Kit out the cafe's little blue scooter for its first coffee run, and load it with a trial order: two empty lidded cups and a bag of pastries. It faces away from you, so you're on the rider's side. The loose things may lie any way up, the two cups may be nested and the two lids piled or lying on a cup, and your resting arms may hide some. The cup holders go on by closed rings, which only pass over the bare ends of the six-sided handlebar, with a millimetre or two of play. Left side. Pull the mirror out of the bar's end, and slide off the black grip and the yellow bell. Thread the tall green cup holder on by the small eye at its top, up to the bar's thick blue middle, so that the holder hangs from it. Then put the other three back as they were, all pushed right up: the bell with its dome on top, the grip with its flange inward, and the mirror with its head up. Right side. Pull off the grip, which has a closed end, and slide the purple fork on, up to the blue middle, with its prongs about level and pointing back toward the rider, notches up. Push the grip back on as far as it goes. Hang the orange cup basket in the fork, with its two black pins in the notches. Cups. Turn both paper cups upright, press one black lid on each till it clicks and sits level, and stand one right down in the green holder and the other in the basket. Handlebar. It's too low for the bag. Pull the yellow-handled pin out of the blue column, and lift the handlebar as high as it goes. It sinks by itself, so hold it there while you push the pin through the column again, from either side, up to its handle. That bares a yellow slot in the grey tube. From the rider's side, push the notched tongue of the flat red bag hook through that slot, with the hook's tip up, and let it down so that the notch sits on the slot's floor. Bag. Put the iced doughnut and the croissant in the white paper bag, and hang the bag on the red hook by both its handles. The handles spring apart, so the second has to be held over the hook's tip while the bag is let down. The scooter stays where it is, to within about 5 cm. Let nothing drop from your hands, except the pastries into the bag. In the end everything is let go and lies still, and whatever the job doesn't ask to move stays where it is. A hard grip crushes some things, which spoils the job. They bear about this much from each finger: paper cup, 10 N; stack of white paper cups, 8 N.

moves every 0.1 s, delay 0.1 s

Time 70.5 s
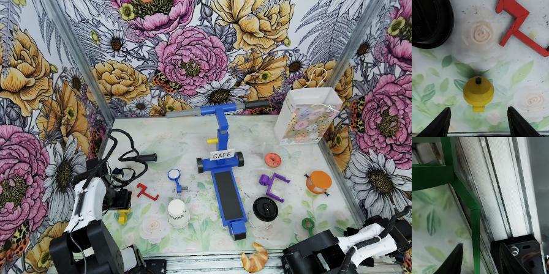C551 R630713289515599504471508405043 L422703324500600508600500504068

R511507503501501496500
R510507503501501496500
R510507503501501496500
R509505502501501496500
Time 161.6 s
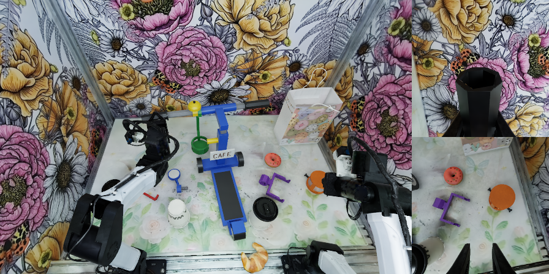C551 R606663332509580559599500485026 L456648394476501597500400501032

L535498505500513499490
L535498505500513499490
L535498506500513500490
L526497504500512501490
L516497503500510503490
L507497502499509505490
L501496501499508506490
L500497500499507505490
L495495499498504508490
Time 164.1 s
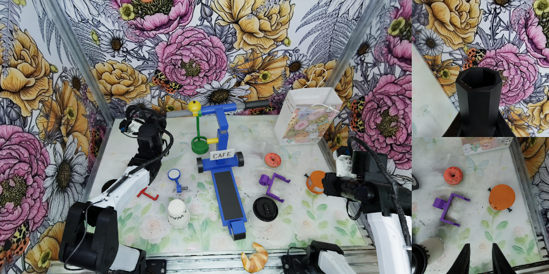C551 R606663332509580559599500485026 L454643394483502598537408509032

L498500500
L499515503496499500490
L500519503494499501490
L500519503494500501490
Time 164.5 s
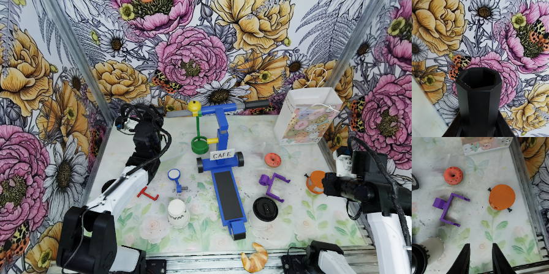C551 R606663332509580559599500485026 L453638393482497598535406504032

L501518503494500501490
L501517503495500501490
L501513502496500501490
L501509500
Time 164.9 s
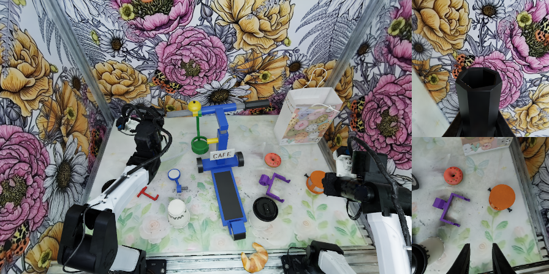C551 R606663332509580559599500485026 L453641394481500598536407507032

L501505499
L500502499
hold
hold
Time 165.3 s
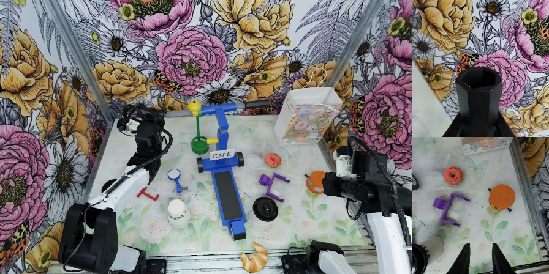C551 R606663332509580559599500485026 L453643394481502598536407509032

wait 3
L503499501
L506499502501499501490
L508500504
L508500505502499501490
L510497505
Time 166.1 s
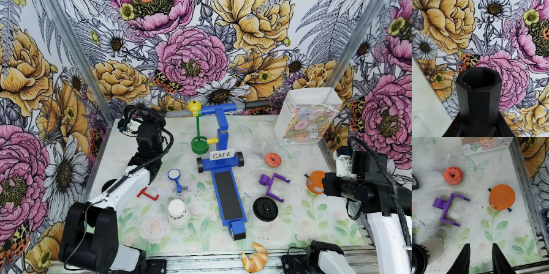C551 R606663332509580559599500485026 L453645394480503598536407511032

L510493504504500501490
L508491502504500501490
L508491502503501501490
L507491502503501500490
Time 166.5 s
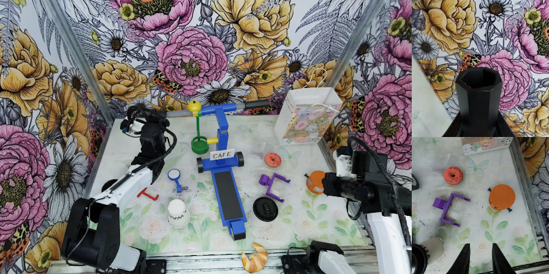C551 R606663332509580559599500485026 L454645395478502597536407510032

L507492502503502500490
L508492503503502500490
L508492503503502500490
L506492502
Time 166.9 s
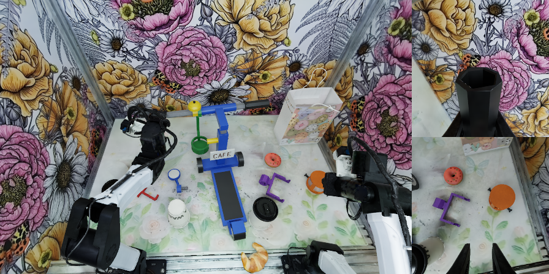C551 R606663332509580559599500485026 L454645395477501597536407510032

L506493502
L506494502
L505496501
L502498501
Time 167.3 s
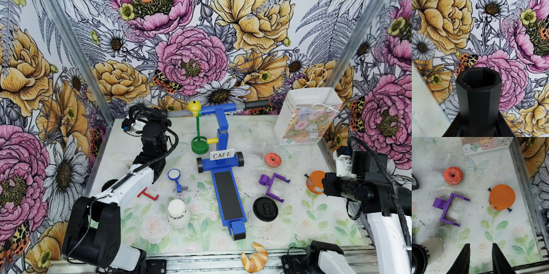C551 R606663332509580559599500485026 L456643395479500598536407508032

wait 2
L499503501
L499505500
L499508501499500499490
L499511501499500497490
L499514501499500496490
L499516501499500495490
L499516501499500496490
L500516501498500496490
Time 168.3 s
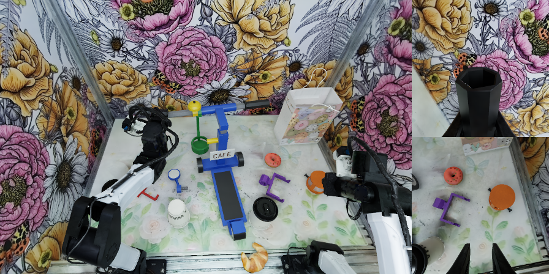C551 R606663332509580559599500485026 L456643395479499598535407507032

L500516501498501497490
L500516501498501498490
L500515501498501498490
L500515501497501498490
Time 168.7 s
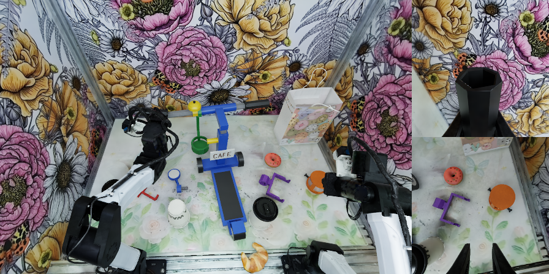C551 R606663332509580559599500485026 L456643395478499598534406506032

L500515501497501498490
L500515501497501498490
L499507501497501501490
L498499500498501504490
L501499501498501504490
L504499501498501503490
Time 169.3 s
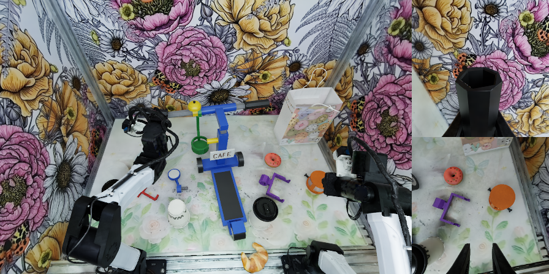C551 R606663332509580559599500485026 L456643395478498598536407506032

L504500501
L502501501
L502501501
L502501501
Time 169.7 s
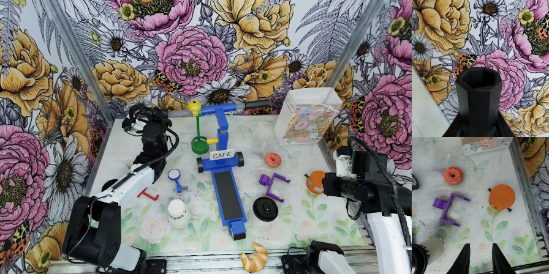C551 R606663332509580559599500485026 L456643395478499598537407507032

L502501501
L502501501
L502501501
L502501501
L502503501
L502506501
L502509501498501498490
L502512501498501497490
L502515501498501496490
L502517501498501495490
L502517501498501495490
L502516501498501496490
L502516501498501497490
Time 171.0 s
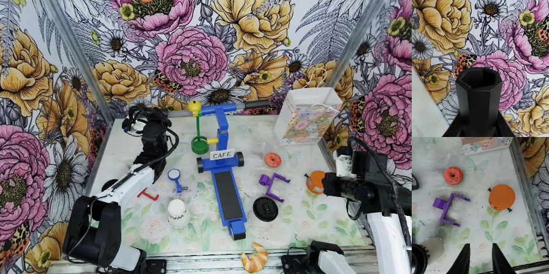C551 R606663332509580559599500485026 L456643395478499598535406507032

L503516501498501498490
L503516501497501498490
L503516501497501498490
L503516501497501498490
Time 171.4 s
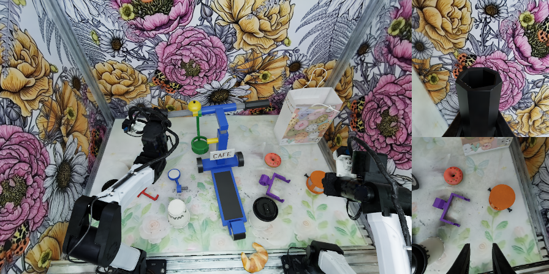C551 R606663332509580559599500485026 L456643395478499598534406506032

L503516501497501499490
L502507500497501501490
L501499500498501504490
L503499501498501504490
L506500501498501503490
L505500501
L505501500
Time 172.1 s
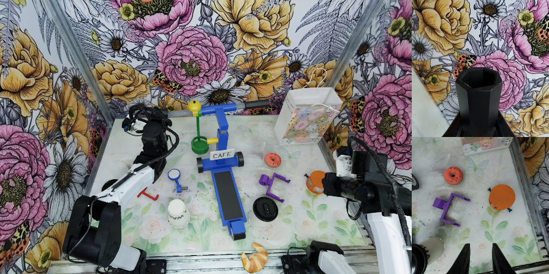C551 R606663332509580559599500485026 L456642396478499597537407507032

L505503500
L505503500
L505503500
L505503500
L505503500
L505503500
L505503500
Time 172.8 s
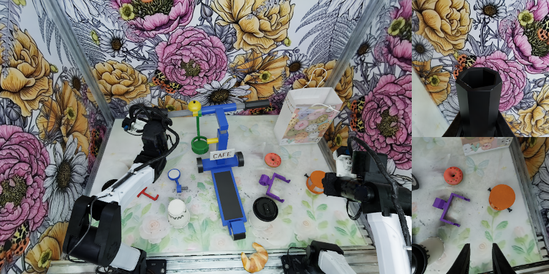C551 R606663332509580559599500485026 L456642396477499597537407508032

L505503500
L505503500
L505502500
L504503500
L504503500
L504505500
L504507500
L504510500499502499490
L504513500499502497490
L504516500499502496490
L504519500498502495490
L504518501498502496490
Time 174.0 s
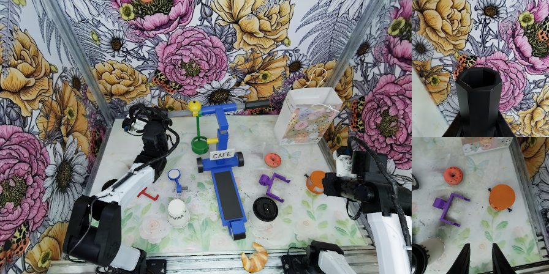C551 R606663332509580559599500485026 L456643396477499597535406507032

L504518501498502498490
L505517501498502499490
L505517501497502499490
L505517501497503499490
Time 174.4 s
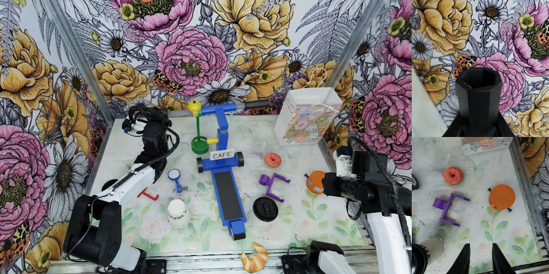C551 R606663332509580559599500485026 L455643395476498597533406507032

L505517501497503500490
L505517501497503500490
L505517501497503500490
L505518501498503494490
L506520501499503488490
L510522501499505484490
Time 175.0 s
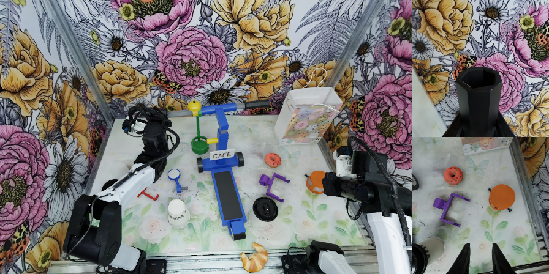C551 R606663332509580559599500485026 L455643395476499597529405506032

L514522502500506483490
L520520502500508482490
L525518503501510482490
L525517502500510487490
